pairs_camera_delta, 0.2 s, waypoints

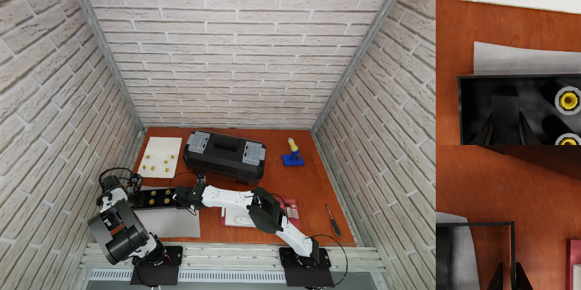R -66 260 894, 7 18 98, 99 -9 -6, 13. L -375 264 884, 6 28 96, 100 -8 -4, 23. Camera 895, 1 -63 -78

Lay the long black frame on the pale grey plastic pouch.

R: position x=+3 y=-4 z=-5 rotation rx=+0.0 ry=+0.1 rz=-0.1 grip=+12 | L: position x=+2 y=-1 z=+0 rotation rx=+0.4 ry=+0.7 rz=+0.1 grip=+16
